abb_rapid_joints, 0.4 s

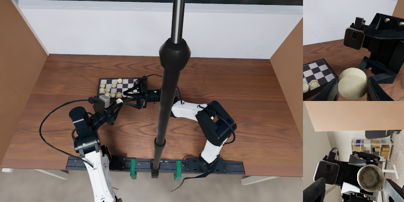R joints 42 99 52 63 -59 109, 221 140 318, -19 97 13, -11 12 -99, 57. L joints 25 21 31 -27 60 3, 197 177 308, 79 -60 -14, -58 -80 17, 29. Camera -196 21 996, 51 1 -86, 3 -100 1
T_ROB_R: MoveAbsJ [42.2,99.0,51.9,62.6,-58.6,108.6], vmax, fine, tool0;
T_ROB_R: g_MoveTo 57.5;
T_ROB_L: MoveAbsJ [24.8,20.5,30.6,-26.8,60.0,3.3], vmax, fine, tool0;
T_ROB_L: g_MoveTo 29.2;

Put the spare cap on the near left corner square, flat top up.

T_ROB_R: MoveAbsJ [42.1,99.1,52.1,62.6,-58.7,108.6], vmax, fine, tool0;
T_ROB_R: g_MoveTo 57.8;
T_ROB_L: MoveAbsJ [31.0,41.2,41.8,-45.3,62.8,36.7], vmax, fine, tool0;
T_ROB_L: g_MoveTo 24.0;
